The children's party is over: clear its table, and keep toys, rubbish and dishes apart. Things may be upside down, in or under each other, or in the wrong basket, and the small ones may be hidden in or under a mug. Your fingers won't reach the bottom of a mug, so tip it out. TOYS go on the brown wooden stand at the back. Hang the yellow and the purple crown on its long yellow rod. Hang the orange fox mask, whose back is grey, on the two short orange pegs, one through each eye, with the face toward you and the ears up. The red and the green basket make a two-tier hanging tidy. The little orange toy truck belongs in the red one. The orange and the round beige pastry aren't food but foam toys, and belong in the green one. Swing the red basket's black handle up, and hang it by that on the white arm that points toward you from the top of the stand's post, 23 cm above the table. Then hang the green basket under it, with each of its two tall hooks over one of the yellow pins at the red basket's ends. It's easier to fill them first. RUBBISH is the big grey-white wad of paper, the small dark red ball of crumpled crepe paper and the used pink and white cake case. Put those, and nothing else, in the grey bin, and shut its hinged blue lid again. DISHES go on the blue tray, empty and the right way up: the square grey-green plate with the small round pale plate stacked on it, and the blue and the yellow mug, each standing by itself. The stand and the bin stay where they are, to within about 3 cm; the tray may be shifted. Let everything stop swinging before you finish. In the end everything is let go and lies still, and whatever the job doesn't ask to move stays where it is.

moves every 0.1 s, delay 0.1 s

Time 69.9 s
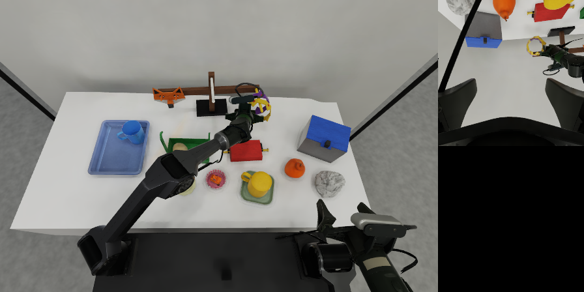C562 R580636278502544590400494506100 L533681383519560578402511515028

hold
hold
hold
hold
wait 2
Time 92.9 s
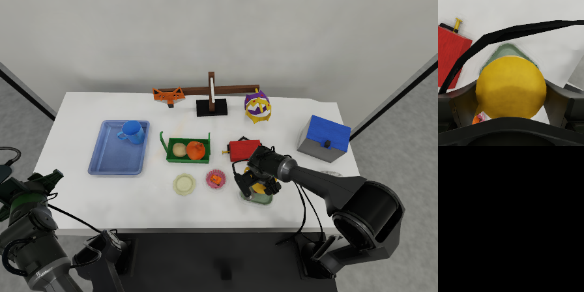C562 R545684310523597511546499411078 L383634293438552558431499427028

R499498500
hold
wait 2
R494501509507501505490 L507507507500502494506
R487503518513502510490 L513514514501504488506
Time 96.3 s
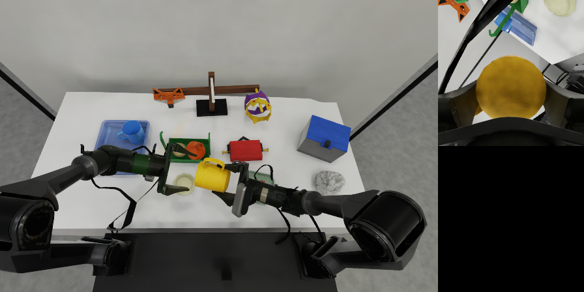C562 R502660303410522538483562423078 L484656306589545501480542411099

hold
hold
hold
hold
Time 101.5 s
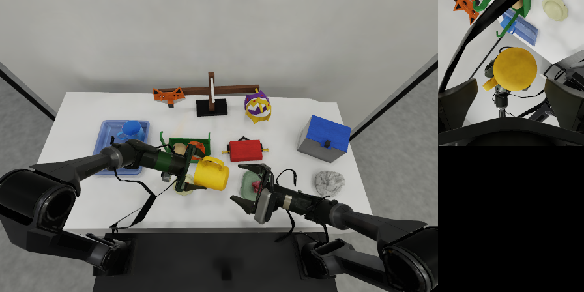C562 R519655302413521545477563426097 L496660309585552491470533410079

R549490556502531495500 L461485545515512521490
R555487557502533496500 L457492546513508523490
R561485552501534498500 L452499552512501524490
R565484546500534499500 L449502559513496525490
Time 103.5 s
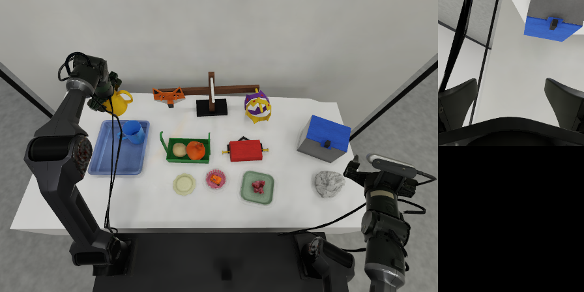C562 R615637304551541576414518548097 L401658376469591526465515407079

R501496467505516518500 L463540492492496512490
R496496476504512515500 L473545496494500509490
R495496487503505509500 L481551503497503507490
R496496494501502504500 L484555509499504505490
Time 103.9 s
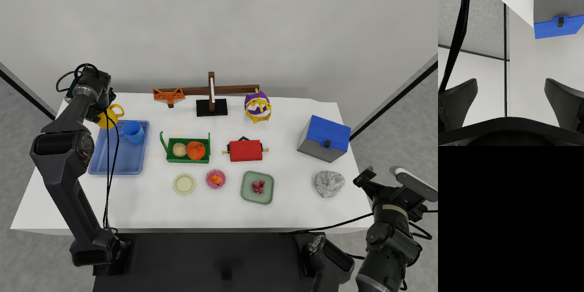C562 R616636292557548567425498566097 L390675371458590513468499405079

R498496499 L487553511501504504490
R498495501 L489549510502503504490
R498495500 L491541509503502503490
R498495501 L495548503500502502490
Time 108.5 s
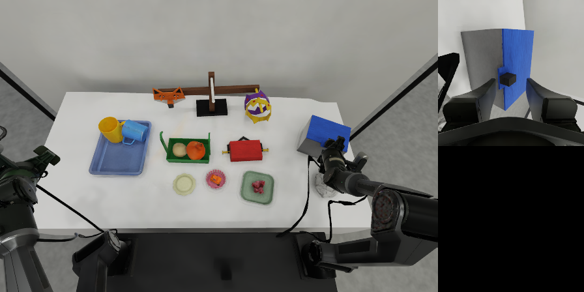C562 R607677340532557576522418552043 L379635300444563553435506425092

R501504497 L511502478503503513500
R501502498 L507500489502502508500
L503501496501501504500
L502501500
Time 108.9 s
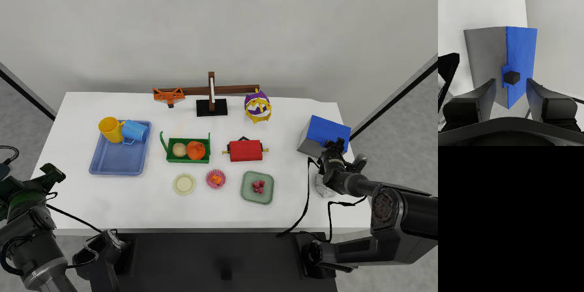C562 R607678339533557575522418553043 L383634293437553557432499427092

hold
L502501501
L502501501
L501500501
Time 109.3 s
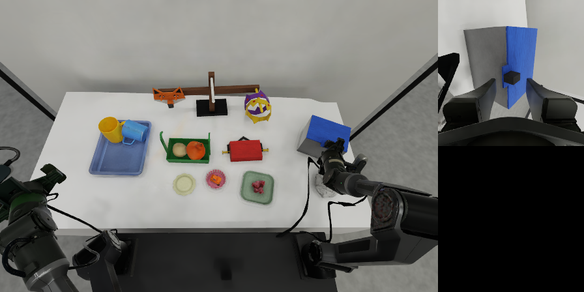C562 R607678339533557575522418553043 L383634293437553557432499426092

L501500501
hold
hold
hold
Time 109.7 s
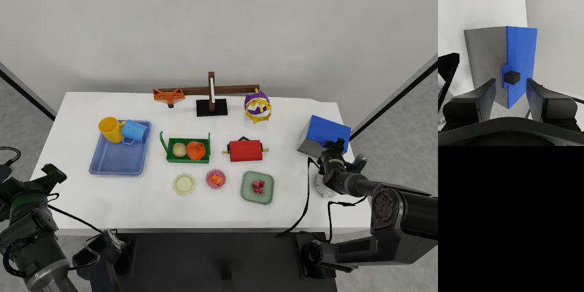C562 R607678339533557575522418553043 L383634293437552558432500427092

hold
hold
R503506509
R507512517
R508511521
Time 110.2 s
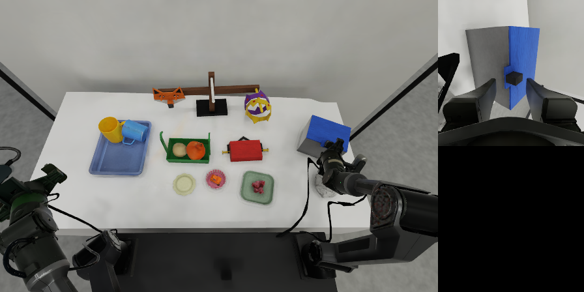C562 R607680340532559574523419554043 L383634293437552558432500427092

R510506522
R508493517502499500493
R506482513500498502493
R505470512498496504494
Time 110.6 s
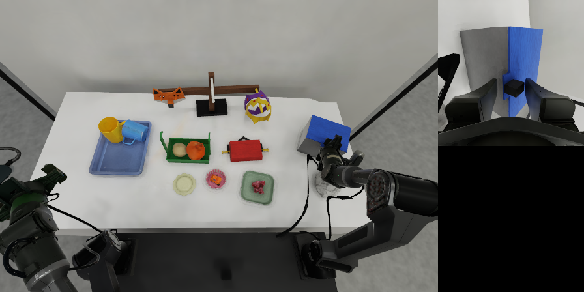C562 R609682345532558575522419554038 L383634293437552558432500427092

R505459513496496505500
R508451518496496505494
R510446524496496504495
R514449529495497504500
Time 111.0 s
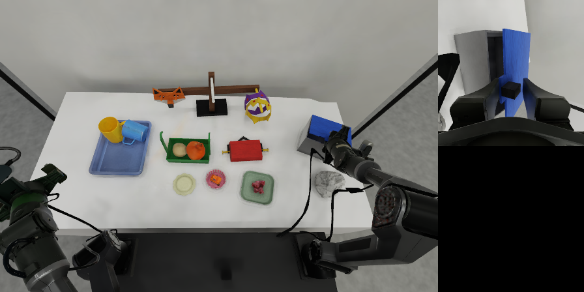C562 R611671350523566572526425560031 L383634293437552558432500427092

R515456531494497504500
R516465533493498504500
R517474535491499504500
R518483536490501503507
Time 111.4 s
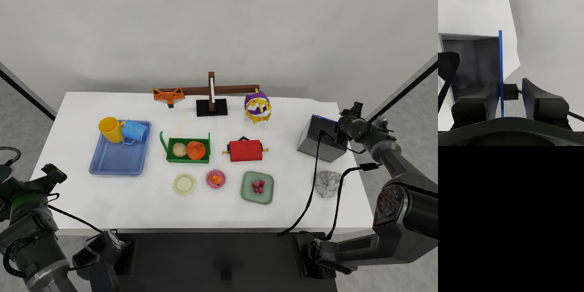C562 R615659361519570569527429565031 L383634293437552558432500427092

R519488537490502501507
R519495536490503500512
R518500535490503500509
R515505530491503500512
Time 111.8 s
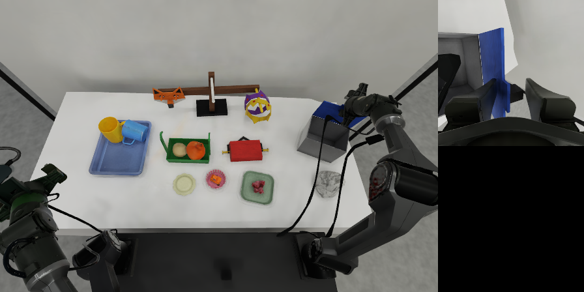C562 R621657374519577561530437571042 L383634293437552558432500427092

R512507526491503499509
R508508519493502499510
R506507513494502499506
R503502506497501499500
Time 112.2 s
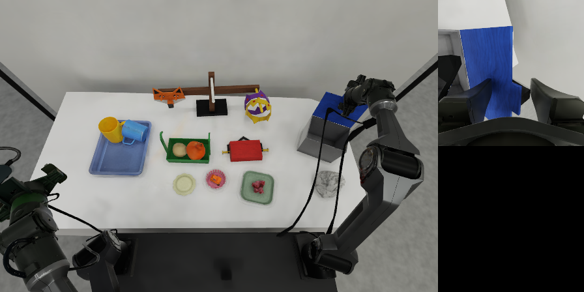C562 R625661383521582553532443576056 L383634293437552558432500427092

R501498502
R500496500
R500496500
R500496500
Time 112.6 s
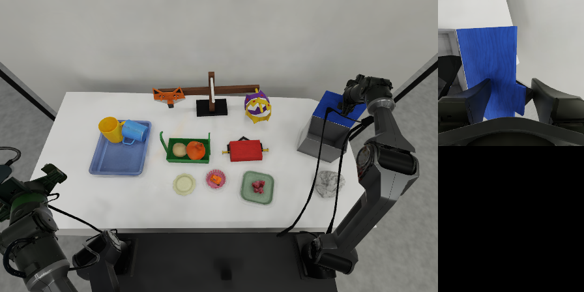C562 R626662384521583552532444576057 L383634293437552558432500427092

R500496500
R500496500
R500496500
R500497499
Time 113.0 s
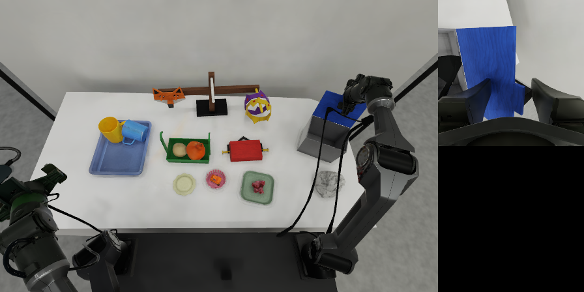C562 R626661384522583551532444577057 L383634293437552558432500427092

hold
hold
R498492495 L497498508495505500500
R497485490 L494496516490509501500
R498472479500497497500 L490494533482518502500
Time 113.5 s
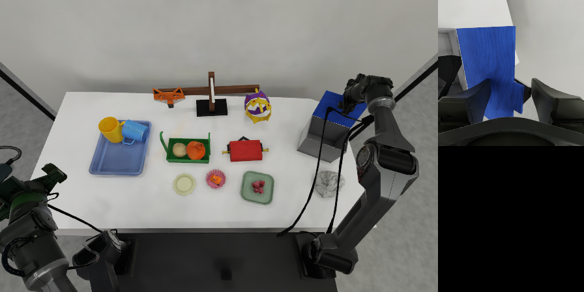C562 R626660384522583551532444577057 L383634294438553558430497429092

R500463470500494495500 L487495545477523502500
R505457457500489489500 L487500554474528502500
R509454449500486485500 L489505558475530502500
R512456441500485482500 L491513559476531502500
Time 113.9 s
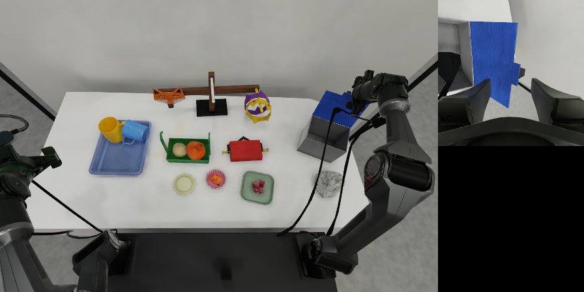C562 R625648374524581553521442579057 L378632309452566557415480451092

R511457440501484481500 L493518559478531501500
R507462438500484479500 L497524558480532501505
R504466437500484478500 L499528557482532500505
R500473435499484477500 L503533556483532500500
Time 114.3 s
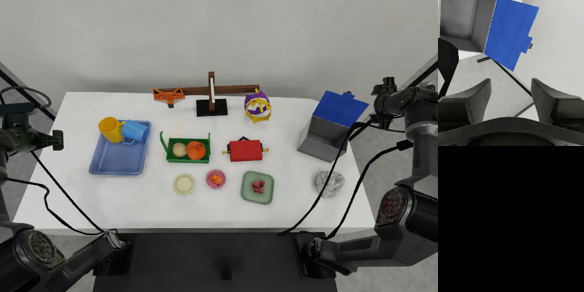C562 R627633353530576557494441581057 L375640329470580552405471490095

R498478434499484476500 L505537555484532500500
R494485434498485475500 L509541552486532499500
R492490434498485474500 L511544549487532499500
R489497435496485473500 L515548546488532498500
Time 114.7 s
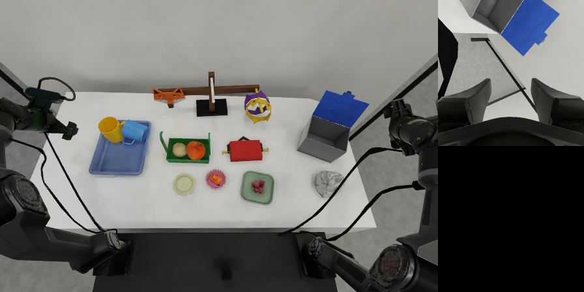C562 R626626330538569562464449578057 L375653347487589545409472529097

R487502436495486472500 L518550543489532498500
R485510440494487472500 L521552539491531497500
R484516443494488471500 L523552535492530497500
R486519453494490474500 L522547528493526496500
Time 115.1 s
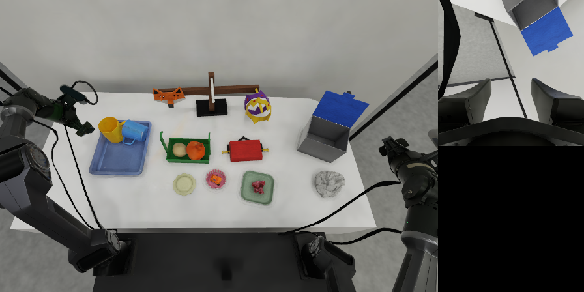C562 R620627307547560565438470573057 L380670361503593536424479562097

R487520462494491476500 L521542522494523496500
R491516473496494481500 L518532515496518496500
R494514480497495485500 L516524510497514496500
R498507490499498491500 L511513505498509497500
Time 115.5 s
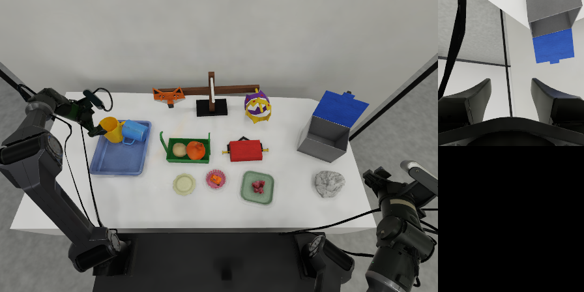C562 R616633294555551566426492567057 L385684369513595529441484579097

R500503497500499495500 L508505502499505498500
L505501500499503498500
R502499501 L505500500
R502499501 L504500500
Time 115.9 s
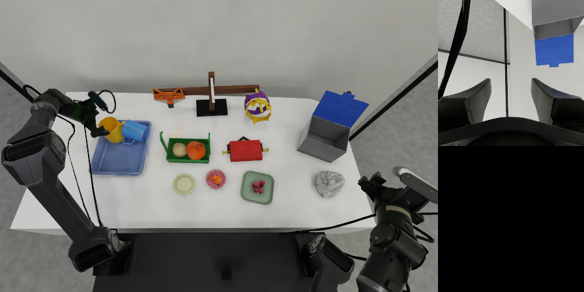C562 R615635292556550566425498566057 L386686370515595527445485582097

L505500499
L504500499
L503500500
hold
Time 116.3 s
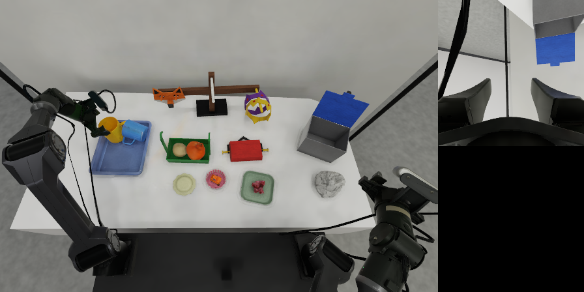C562 R615634292557548567425497566057 L387686370516595526445486583097

hold
hold
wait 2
L502510501498500499500
L505520503495500498500
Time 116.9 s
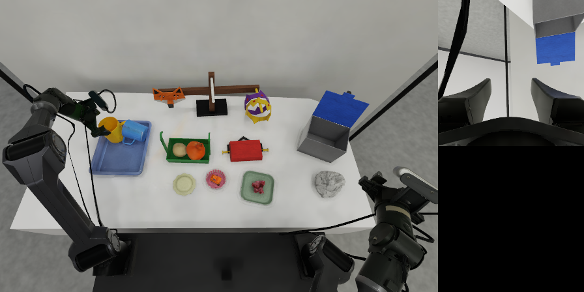C562 R615634292557548567425497566057 L388687370517595526445487583097

L507529504492499497500
L508533503490499496500
L506528502491499497500
L503521500492499499500
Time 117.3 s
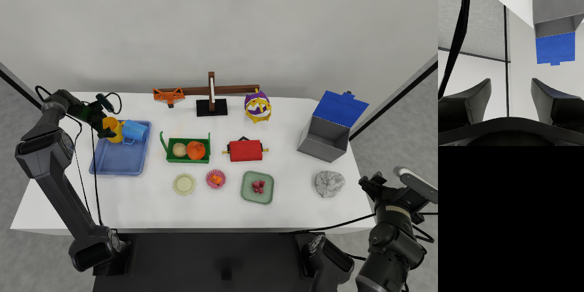C562 R615634292557548567425497566057 L390696372521596519445495584097

L500511499495499500460
L499504499497499501460
L498501498499499501460
L498501498499499501460
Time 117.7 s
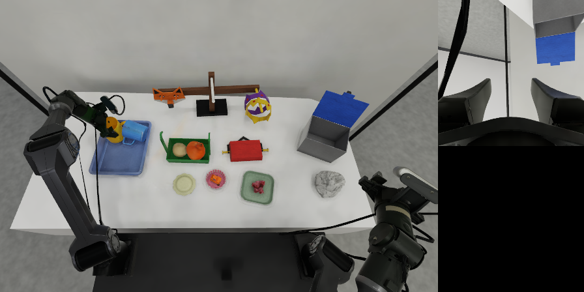C562 R615634292557548567425497566057 L391700372522596514445500584077

L498501498499499501460
L498501498499499501460
L496499497499495501490
L494498495500491500490
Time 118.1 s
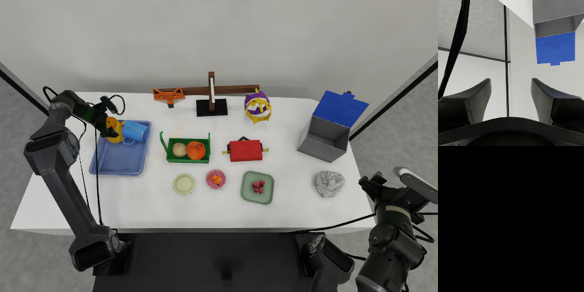C562 R615634292557548567425497566057 L391700372522597514445500583077

L493498494500487500490
L492497494500485500490
L492497495501483500490
L492497495501483500490
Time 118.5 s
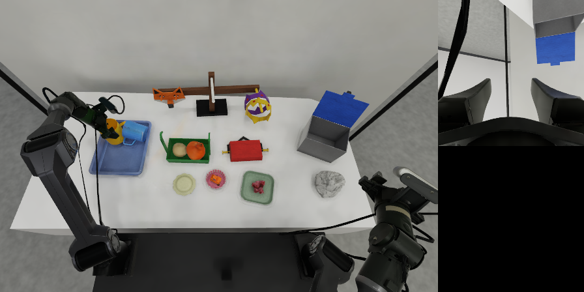C562 R615634292557548567425497566057 L391699369521597514435503576077

L493497495502482501490
L494497496502482501490
L494497494502482501490
L494496493502482501490
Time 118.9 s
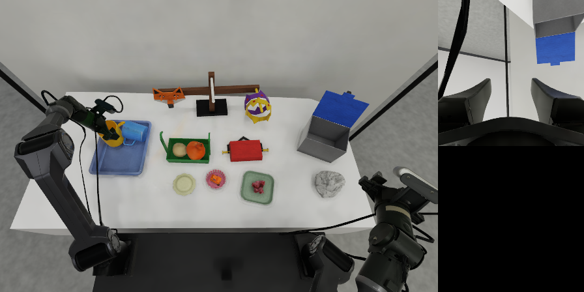C562 R615634292557548567425497566057 L391699367517597517422503563077

L494496490502482501490
L494496489502481501490
L494496487502479501490
L494496486503476501490
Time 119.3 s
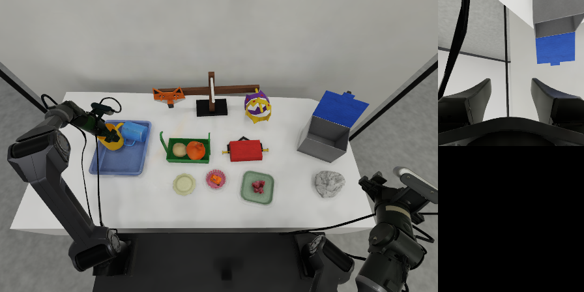C562 R615634292557548567425497566057 L391699362513597520410503544077

L493496482503472501490
L493496480503469501490
L493496477503468501490
L493497476503467501490
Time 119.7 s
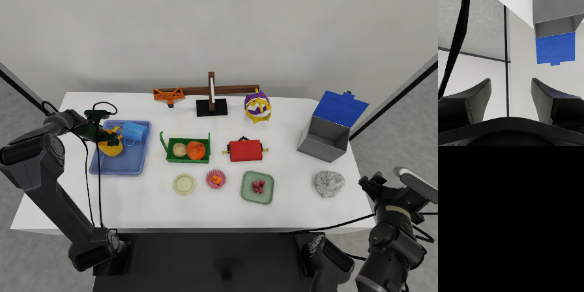C562 R615634292557548567425497566057 L390699355506597522401502517077

L493497476503468501490
L494497475503468501490
L496498476503469501490
L497500476503470501490
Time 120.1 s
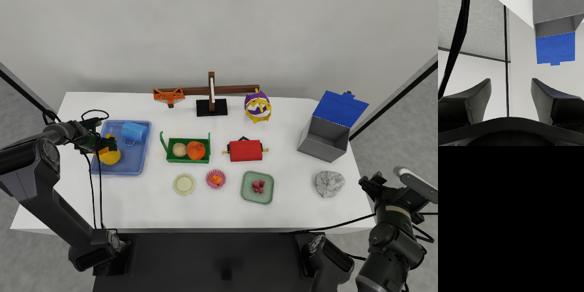C562 R615634292557548567425497566057 L389699345497598522402501480077

L498500483504477501490
L498501487503483501490
L498500494503491501490
L498500497502496501490
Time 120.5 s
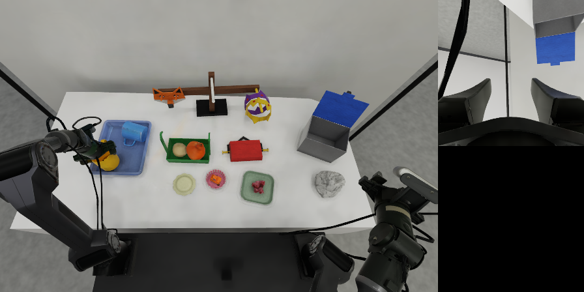C562 R615634292557548567425497566057 L389700339490597521410501456077

L499499499501498501519
L499499499501499501519
L499499500501500501516
hold
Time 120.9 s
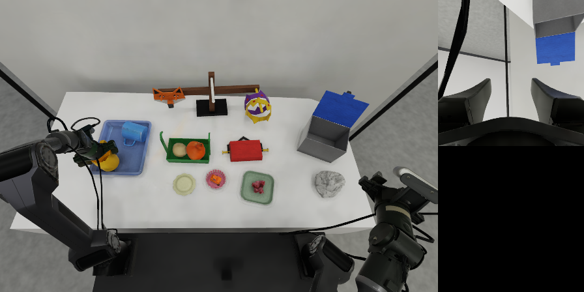C562 R615634292557548567425497566057 L389700338489597521411500454094

hold
L499498501
hold
hold
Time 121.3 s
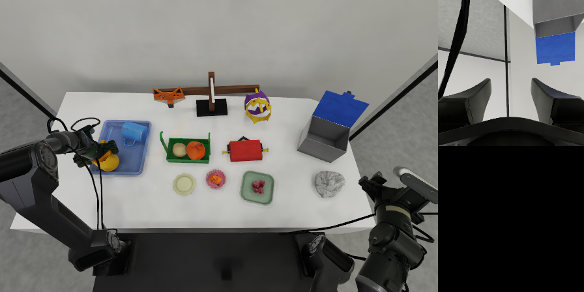C562 R615634292557548567425497566057 L389700338489597522411500454095

hold
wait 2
L501492498
L502483496
L504474493
